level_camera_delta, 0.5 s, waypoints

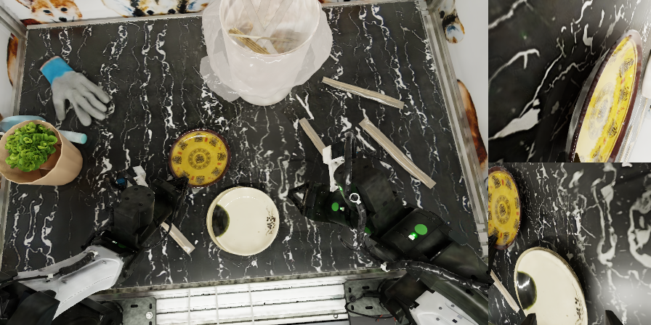R 112 630 88, -53 79 31, 82 57 -7, 44. L -148 727 135, 41 61 68, 31 -79 53, 4. Camera 746, -1 97 24, 100 1 0

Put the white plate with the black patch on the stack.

R555473538508458462501 L498485493495500503496
